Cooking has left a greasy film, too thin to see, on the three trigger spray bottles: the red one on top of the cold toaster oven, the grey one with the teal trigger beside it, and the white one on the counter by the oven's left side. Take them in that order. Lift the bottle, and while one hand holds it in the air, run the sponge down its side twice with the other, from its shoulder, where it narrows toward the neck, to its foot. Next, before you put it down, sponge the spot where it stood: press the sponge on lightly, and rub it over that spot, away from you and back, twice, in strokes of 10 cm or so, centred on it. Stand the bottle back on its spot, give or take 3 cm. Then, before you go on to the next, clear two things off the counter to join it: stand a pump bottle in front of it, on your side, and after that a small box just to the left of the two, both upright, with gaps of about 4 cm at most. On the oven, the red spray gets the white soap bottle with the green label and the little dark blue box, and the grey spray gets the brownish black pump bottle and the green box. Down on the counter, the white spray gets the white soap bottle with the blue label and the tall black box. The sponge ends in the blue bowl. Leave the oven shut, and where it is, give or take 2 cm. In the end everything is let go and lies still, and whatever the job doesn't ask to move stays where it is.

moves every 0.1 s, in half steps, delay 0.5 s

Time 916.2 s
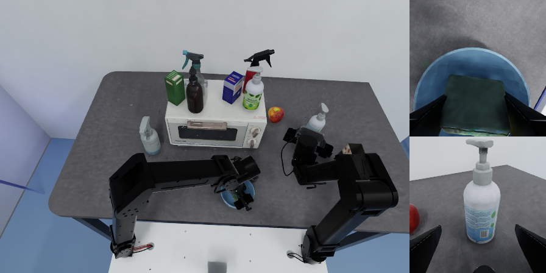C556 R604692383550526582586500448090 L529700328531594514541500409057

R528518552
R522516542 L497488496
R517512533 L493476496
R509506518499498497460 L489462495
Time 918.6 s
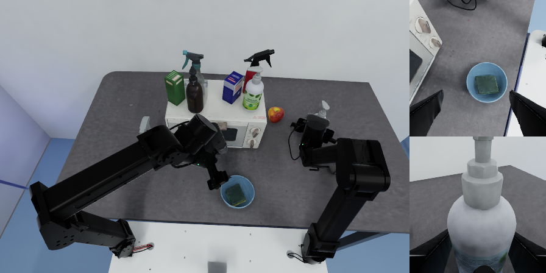C556 R613693397549530582586498449058 L512651331563575518526501403079

R501484503 L477430502505512480500
R499492502 L486450497503510486500
R499496502 L488462497501508489500
L486466497501508489500
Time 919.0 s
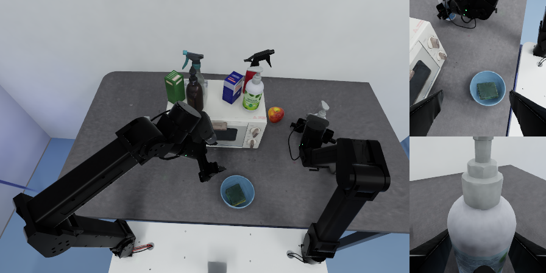C556 R613693397549529582586498449058 L508639332572568517522501402079

L487462498502508487500
L491468496501506489500
L491474496500506491500
L495484497500504496500
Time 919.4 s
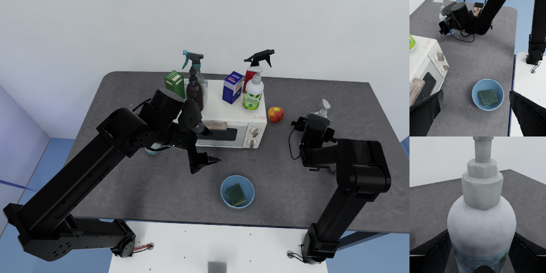C556 R613691398549527583586499449057 L504628333579559515517502401079

L497486496500504496500
L496486498500504496500
L495482497501504494500
L495482497501504494500
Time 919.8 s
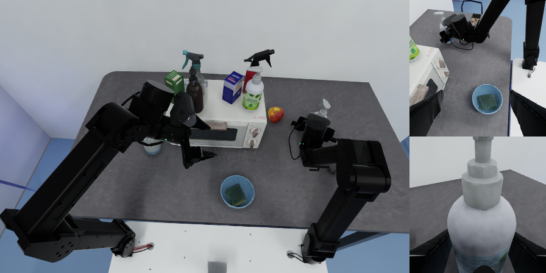C556 R613691398549527583586500449057 L502623333583555513515502401079

L495482497500504496500
L495488496
L498494495
L499498497
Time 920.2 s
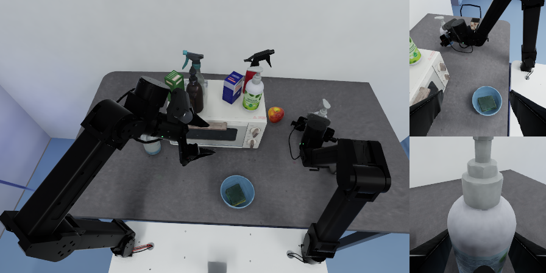C556 R613691398549527583586500449057 L501620334584552512513502401079

L499496497
L499498497
L500498496
L501498498
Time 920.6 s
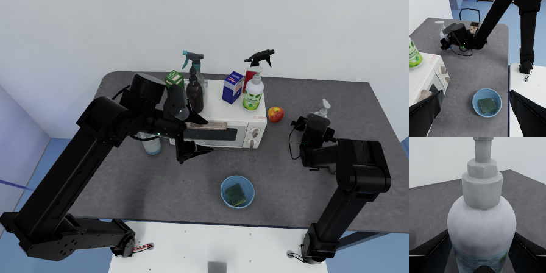C556 R613691398549527583586500449057 L500618333585552512513502401079

hold
hold
hold
hold
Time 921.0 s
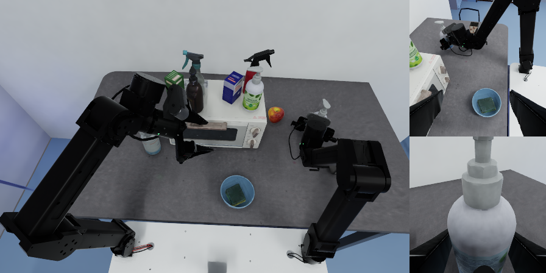C556 R613691398549527583586500449057 L500618333585551511512502401079

R487498489500498500490
R474496481500494500490
R455494465500490500490
R446494456500488500490
R456496463500490500490
R459496462500490500490
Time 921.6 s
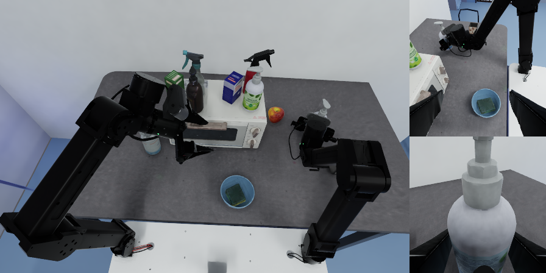C556 R612691397548527583587500450057 L501618333585551511512501401079

R454496453498490499490
R445496449498488499490
R468500466498494499490
R471504464498494499490
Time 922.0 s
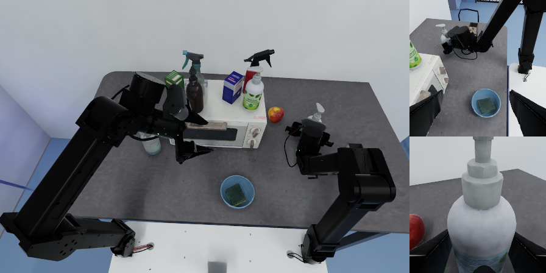C556 R602689390541527587590500457057 L501618333585551511512501401079

R461502452498492499490
R448498448498490499490
R468500466498494499490
R470504465496496498490
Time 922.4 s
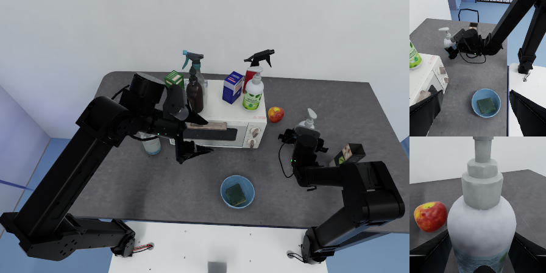C556 R593688383534526590594501465057 L501618333585551511512502401079

R459504456496492498490
R447502449496488498490
R469504467496494498490
R468504469495496497490
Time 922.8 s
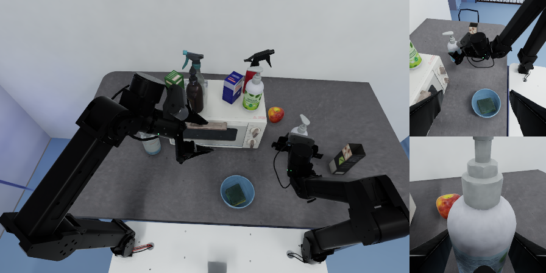C556 R584686376527525593596501472057 L501618333585551511512502401079

R455502465495492497490
R442502460496488498490
R467506473497494496490
R468506480497494496490
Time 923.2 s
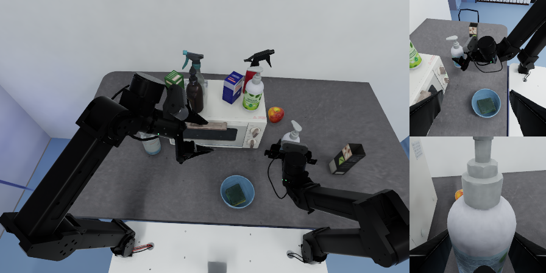C556 R575685369520525595598501479057 L501618333585551511512502401079

R452500481497492496490
R434498481497486496490
R461498490499494497490
R462500495499494497490
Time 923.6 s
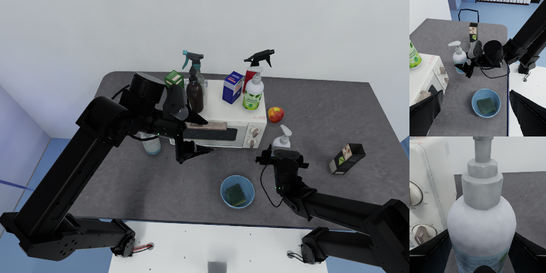C556 R564684363511525596599501488057 L501618333585551511512502401079

R448496497499492497490
R430494497498486499490
R459498498499492497490
R462502501498494495490
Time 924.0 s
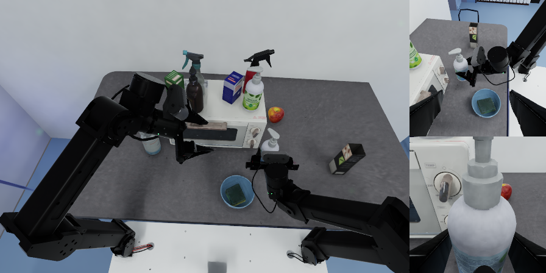C556 R553684360503526597600501497057 L501618333585551511512502401079

R445502504498490495490
R427498504499486497490
R456500503499490497490
R455502500501490498490
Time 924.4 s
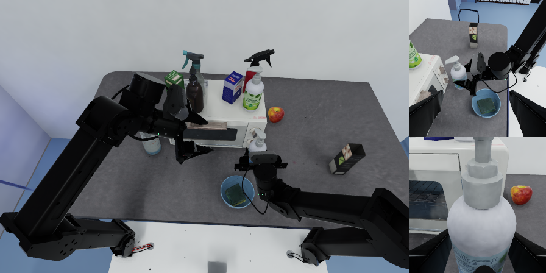C556 R541683360495526596600501505057 L501618333585551511512502401079

R442504500502488496490
R425504499499484497490
R453502499499490497490
R455506496499490497490
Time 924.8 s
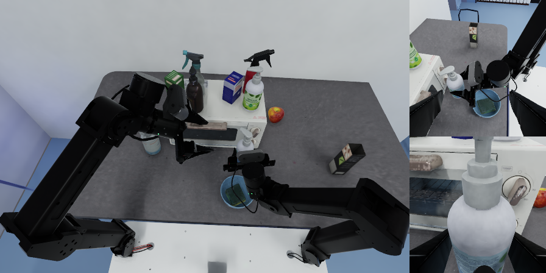C556 R531683360487526596599501513057 L501618333585551511512502401079

R444512492500490496490
R427512489502486496490
R454508493501490498490
R457510492501490498490
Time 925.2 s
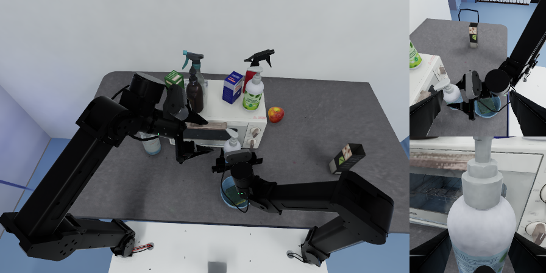C556 R518683360478526594598501522057 L501618333585551511512502401079

R443512490502490496490
R427514485502486496490
R455508491501490498490
R457508492499490497490
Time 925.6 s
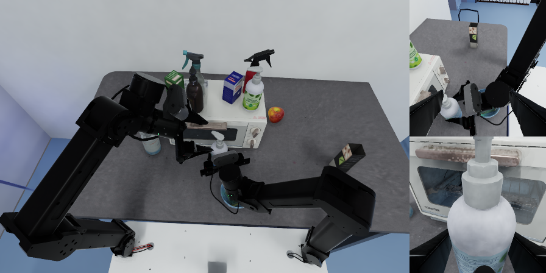C556 R507685359471526592595501530057 L501618333585551511512502401079

R442510492500490496490
R427516486500484496490
R454518489500488496490
R456514494500490496490
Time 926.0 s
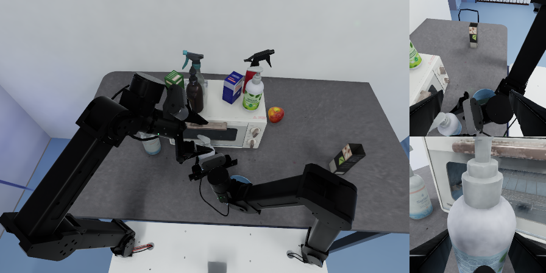C556 R496687356464526589593501537057 L501618333585551511512502401079

R439506497502488496490
R423508493502482496490
R453512492500488496490
R456512499499488493490
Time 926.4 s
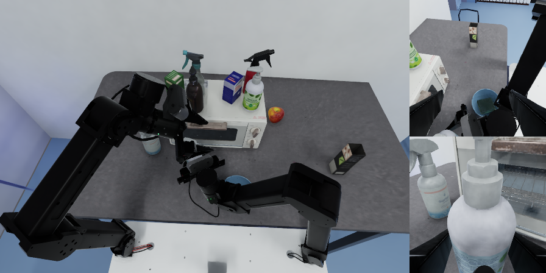C556 R485689355456526586589501545057 L501618333585551511512502401079

R442506505501486494490
R425506503500482496490
R453510501501488494490
R454510504499486493490
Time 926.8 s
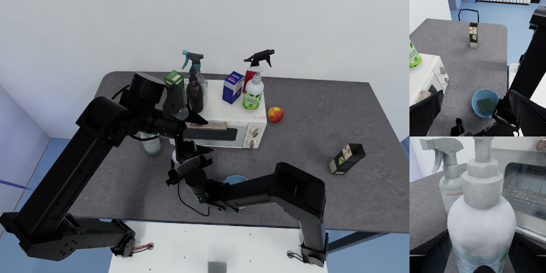C556 R472689354449525582585502553057 L501618333585551511512502401079

R439508510501484494490
R428506511500480496490
R431512513501482494490
R440516513501484494490
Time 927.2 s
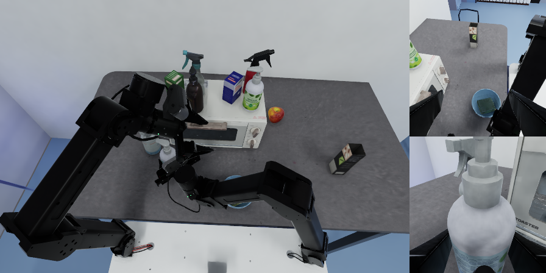C556 R462689355442525578581502559057 L501618333585551511512502401079

R455516509501486494490
R470524507500490496490
R476530508500492496490
R481532506500494496490
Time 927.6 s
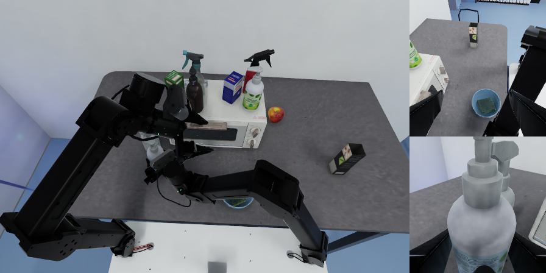C556 R448688357434524571574501568057 L501618333585551511512502401079

R484524506
R491518505
R496520503
R497522501
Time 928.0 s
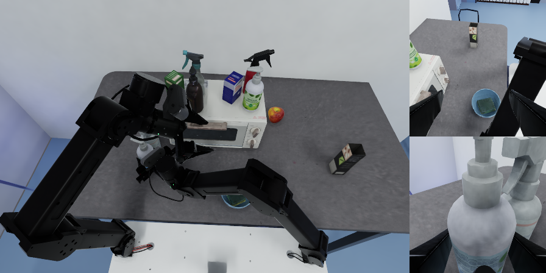C556 R441691359430525567569501572057 L501618333585551511512502401079

R499520502
R499518502
R499514502
R500512500
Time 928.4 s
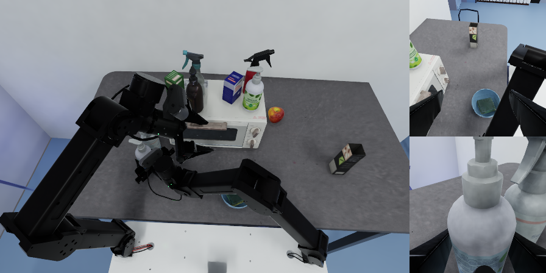C556 R439695360429526566568500573057 L501618333585551511512502401079

R500508500
R502508501
R502508501
R502508501
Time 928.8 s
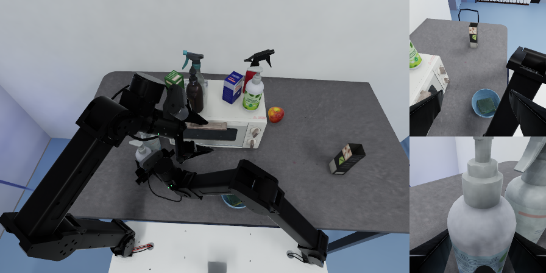C556 R439697360429526566568500573057 L501618333585551511512502401079

R500508500
R500508500
R502506501
R502506501
R501506498
R501506498
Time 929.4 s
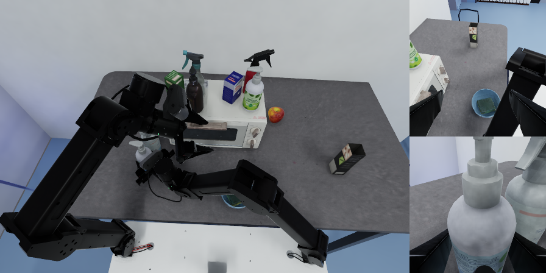C556 R439697360429525566568500573057 L501618333585551511512502401079

R500506500
R500506500
R501506498
R501506498
R502506501
R502506501
R501506498
R501504498
R502504501
R502504501
R501504498
R501504498
R500504500
R500504500
R500504500498498499516
R501504498500498500516
R500502500500500500513
R500496500
R499492502
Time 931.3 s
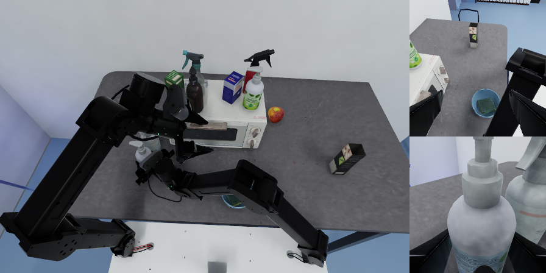C556 R439698360429525566568500573057 L501618333585551511512502401079

R499494502
R500494500
R510490489
R520488481
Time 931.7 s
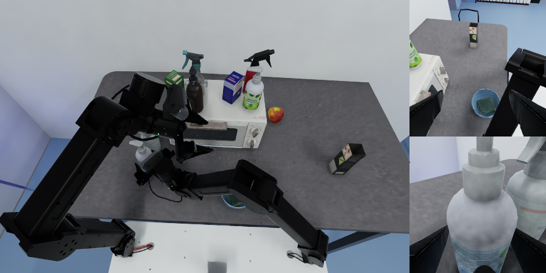C556 R439699360429527565568499574072 L501618333585551511512502401079

R530480470
R537474465
R550472466499504502500
R562474473498506499500
R542480487
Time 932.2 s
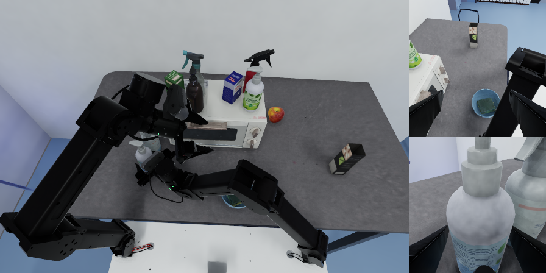C556 R441699358429527565567499574072 L501618333585551511512502401079

R544484492499508502500
R563488491497508501500
R572480493498510499500
R572476498497512501500
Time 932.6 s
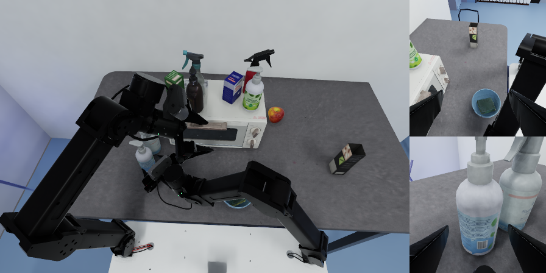C556 R451695351430528565568499573072 L501618333585551511512502401079

R578482500496514500500
R580488501496514498500
R553492501498510499500
R551494500498510499500
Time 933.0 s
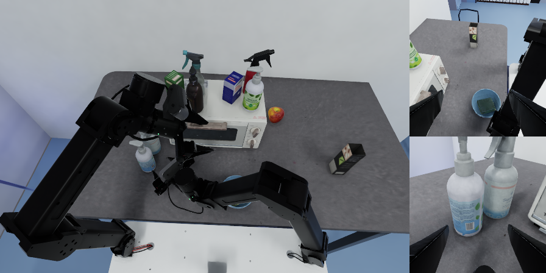C556 R463692349433529568571499570072 L501618333585551511512502401079

R567494499498510499500
R580488501498512499500
R555490502498510499500
R551494500498510499500
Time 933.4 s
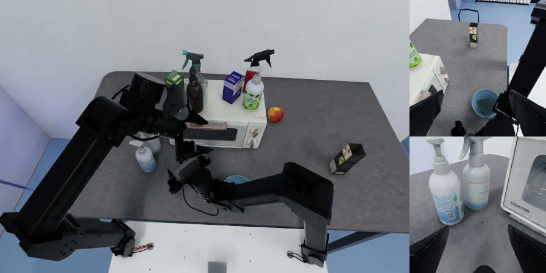C556 R475690349438531572575499566072 L501618333585551511512502401079

R566498497498510499500
R580496499500514500500
R555494502499510502500
R553494501501510503500
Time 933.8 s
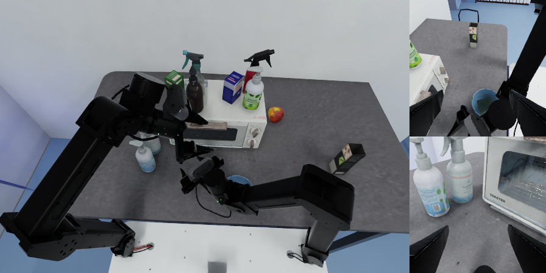C556 R488688349442532575579499561072 L501618333585551511512502401079

R566496497501510503500
R579496498501512503500
R553492501501510503500
R552494499501510503500
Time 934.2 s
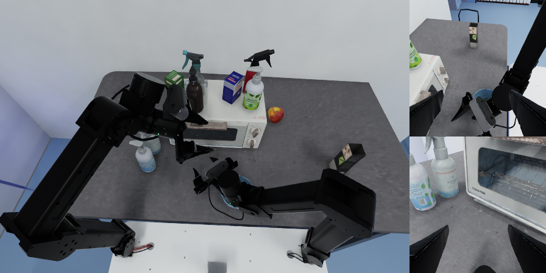C556 R500688348447533578583499556072 L501618333585551511512502401079

R566498497502510501500
R580500497502512501500
R552500499500508500500
R550500498501506498505
